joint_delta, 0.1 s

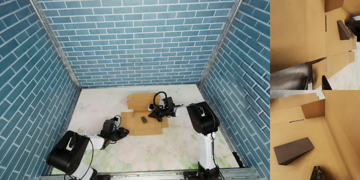R joints 17 123 67 0 -46 -48, 409 -60 16, 17 81 -57, 98 -21 0, 0. L joints -22 90 23 23 26 -41, 280 118 20, 43 -64 -64, 0 -70 71, 23. Camera -115 43 857, 69 0 -72, -3 -100 -3

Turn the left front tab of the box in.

R502501505486512501500 L468514510511471471501
